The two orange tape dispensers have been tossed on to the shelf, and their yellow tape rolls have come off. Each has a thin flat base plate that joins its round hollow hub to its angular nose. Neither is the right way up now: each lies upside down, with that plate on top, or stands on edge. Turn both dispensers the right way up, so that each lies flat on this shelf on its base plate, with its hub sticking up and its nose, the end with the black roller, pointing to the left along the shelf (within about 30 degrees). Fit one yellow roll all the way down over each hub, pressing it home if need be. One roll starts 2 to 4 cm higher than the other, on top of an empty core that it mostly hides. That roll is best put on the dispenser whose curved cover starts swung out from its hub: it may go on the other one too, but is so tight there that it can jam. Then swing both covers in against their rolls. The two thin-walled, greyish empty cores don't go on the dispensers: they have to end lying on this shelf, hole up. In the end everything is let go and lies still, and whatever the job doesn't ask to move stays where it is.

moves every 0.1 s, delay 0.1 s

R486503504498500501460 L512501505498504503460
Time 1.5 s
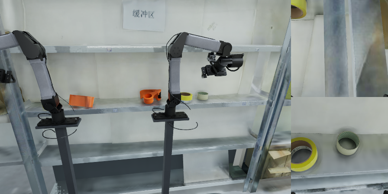C520 R603559505502557582599488506092 L310558462486555582401495486092

R471506507495500502460 L523502510496507505460
R459507510493500503474 L534502514494510508460
R467500508494501502493 L528496512494509510460
R469501507494502502500 L528494512494510512460
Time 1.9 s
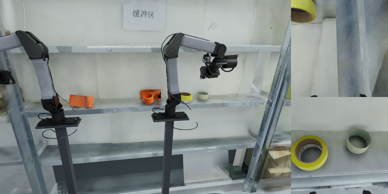C520 R594561507499561580599490509048 L316561465490557581401494492034

R467507506493503504500 L529497512494511511476
R459511508492503505500 L535500514493513511494
R470506505494503503500 L526498510494510509500
R472505504494504502500 L526497510494510510500
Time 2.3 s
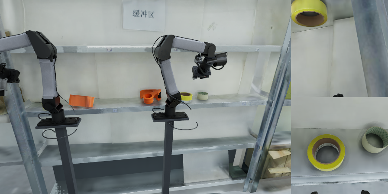C520 R583564510497566575599493510046 L325560469492561579401485502000

R469508504494504504500 L528499512494511509500
R460510506493503505500 L534501515493513509500
R471505504495504503500 L526499510495510508500
R472504503495505503500 L525500509495510509500
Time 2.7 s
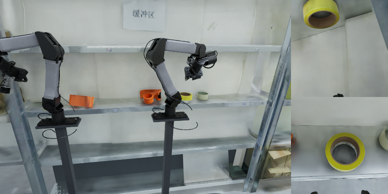C520 R571566511494570571599497512046 L333560473496565576403478514000

R470506503494505504500 L526503510495511508500
R462507504494503504500 L532504514494514509500
R474504502496504502500 L523501510496511509500
R475503501496506502500 L523502508496511510500
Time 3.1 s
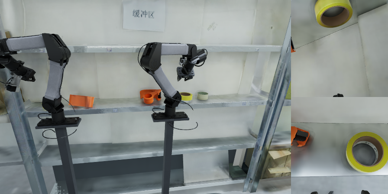C520 R557568513490574567599501515046 L343561477501568573408473527000

R473503501496506503500 L525504509495512510500
R467502502497504503500 L529505511495514510500
R467500499498505503500 L532504510495515512500
R468499499499506504500 L533505508495514513500
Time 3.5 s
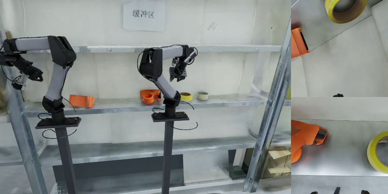C520 R546569512486576563598504517046 L350562480506571570414468540000

R477499500499506503500 L527505505495511511500
R478498500500507504500 L527508505495512511500
R477497500501507504500 L529513506495513511500
R483496502503506503500 L522512505496510508500
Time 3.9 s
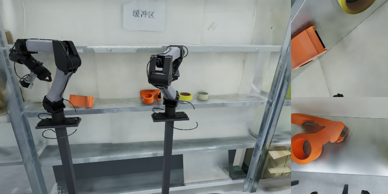C520 R533570510480578560597509521046 L362564483510575565426462555000

R486494503504507504500 L519515506498509508500
R487494505503509505500 L516520508499510509500
R483493505504506504500 L517522509499511508500
R482491506505506505500 L516524511500510508500
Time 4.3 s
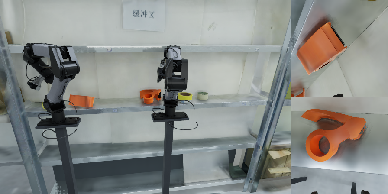C520 R524570508474578557596514525046 L372570484517578560438462568000

R484491508505508505500 L515523513502510508500
R482491509505507506500 L517527514503511507500
R475490509505507507500 L506516512504505506500
R469490510504507509500 L496504510505500506500
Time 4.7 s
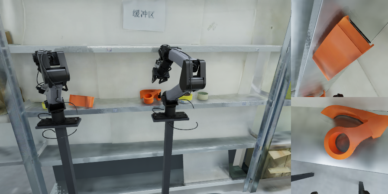C520 R516570505469578554594518529046 L381580486525580554451462579000

R475491512504508508500 L490496509505497506500
R474492514502510508500 L492495507505497505500
R469492514502510507500 L493496506504498504500
R461491511502507508500 L494496505504498504500
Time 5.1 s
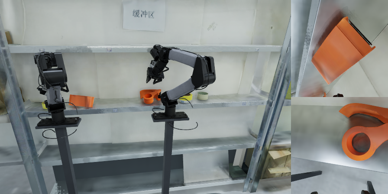C520 R506571504464579550592523530046 L381581487523580556452460578000

R458488511503509508500 L495498504503499503500
R457484513504511509500 L497499503
R453480513505510510500
R465477515507510511500
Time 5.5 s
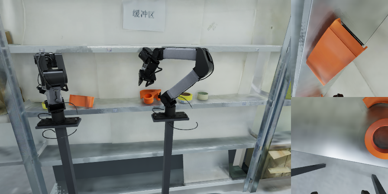C520 R493575501464583543592524531046 L379580488520579558452456576000

R463476514507510511500
R460478512506510511500
R451478510505509510500
R461481511505508510500
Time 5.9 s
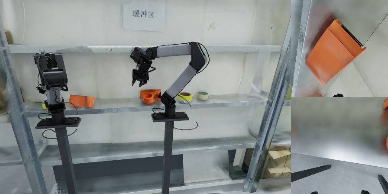C520 R483574501464583543592526528046 L379580488519579559452456576000

R461482510506508510500
R459479509506508511500
R449480507506508510500
R459482509505508510500
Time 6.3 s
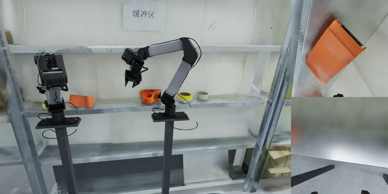C520 R471575500465583543593526526046 L379580488519579559452456576000

R460483508505508510500
R458483508505508510500
R448484506505507510500
R458484507505507510500
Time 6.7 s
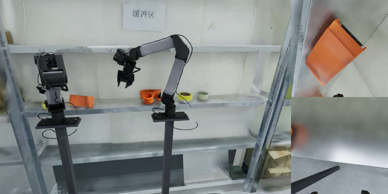C520 R460576499464583543593528524046 L379580488519579559452456576000

R459485507506507510500
R457485506506507511500
R450486505505507511500
R458487505505506510500
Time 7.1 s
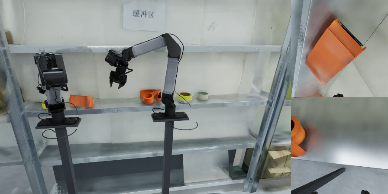C520 R449577498463582544593530522046 L379580488519579559452456576000

R464487506505506510500
R468486506505506509500
R468487505505506509500
R471488505505506508500
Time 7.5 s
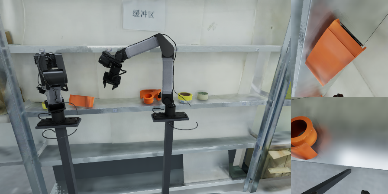C520 R440578497461581544592533520046 L379580488519579559452456576000

R475488505505505508500
R478487506505505508500
R479486506505505508500
R480487506505505507500
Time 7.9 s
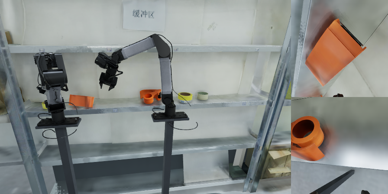C520 R435579496460580545592534519046 L379580488519579559452456576000

R480487506505505507500
R480488506505504507500
R483488506505504507500
R485487506505504506500
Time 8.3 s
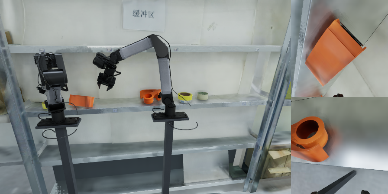C520 R432579496460580545592535519046 L379580488519579559452456576000

R487486506505504506500
R488486506505504506500
R490487506505504506500
R490487506505504506500
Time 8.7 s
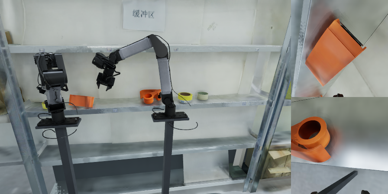C520 R431579496459579545591536519046 L379580488519579559452456576000

R491489506504504505500
R493492504503503504500
R497496503
hold
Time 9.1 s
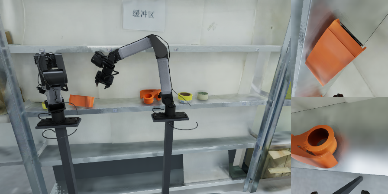C520 R429576497457576550590540517046 L379580488519579559452456576000

hold
hold
R501502499
R501502499
R501502499
R501502499
R501502499
R501502499
R501502499
R501502499
hold
R501502499
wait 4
L501514502500501503500
L502527505501501506500
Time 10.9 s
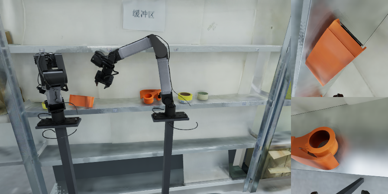C520 R428576498457575550590540517046 L380580488520579558452456576000

L500537509502501510500
L494536515505499513500
L488531520508497515500
L486529523509496514500
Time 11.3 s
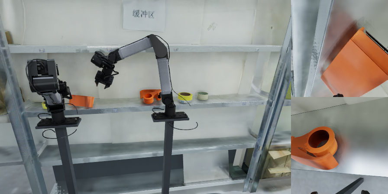C520 R429576498457575550590540517046 L384595487520582554459457580000

L485521526509495512500
L485514528509495509500
L485503533508497507500
L485499535507498505500
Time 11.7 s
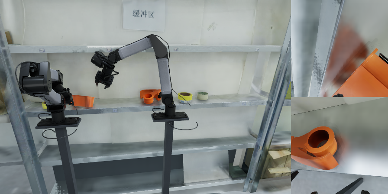C520 R429576498457575550590540517046 L384605490515582556463452580000

L487494538507501505500
L488490540508503505500
L490485543509504505500
L491480546511506505500
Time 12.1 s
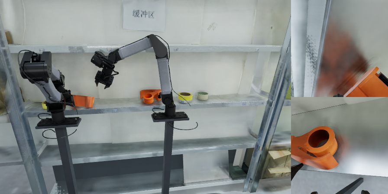C520 R429576498457575550590540517046 L382609495516584552463456582000

L495479548512507506500
L499480546512508505500
L503481544511509504500
L504482543510508504500
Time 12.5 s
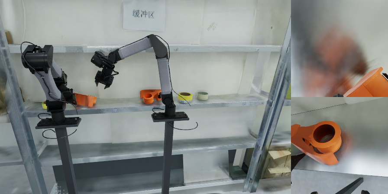C520 R429576498457575550590540517046 L383609503518584552468455583000

L507483542510508504500
L510484540510508503500
L510485537509506503500
L509485535508505503500
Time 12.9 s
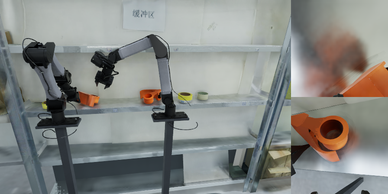C520 R429576497457575550590540517046 L387608510522583552475454585000

L505485530508503503500
L503486528508501502500
L502488525507500502500
L502489525506501502500
